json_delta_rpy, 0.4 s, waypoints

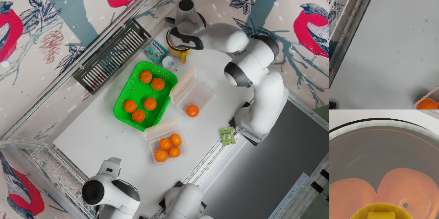R 594 -396 160, -1 0 -100, -92 -40 1, 17. L 299 396 452, 0 0 -100, 42 -91 1, 0. Camera 211 190 1523, 12 -14 -98, -74 -67 1

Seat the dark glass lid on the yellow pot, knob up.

{"right": {"position": {"x": -0.1, "y": -1.0, "z": -5.4}, "rotation": {"roll": -0.1, "pitch": -0.3, "yaw": 0.2}, "grip": 0.13}, "left": {"position": {"x": 0.0, "y": 0.0, "z": -0.1}, "rotation": {"roll": 0.0, "pitch": 0.0, "yaw": -0.1}}}
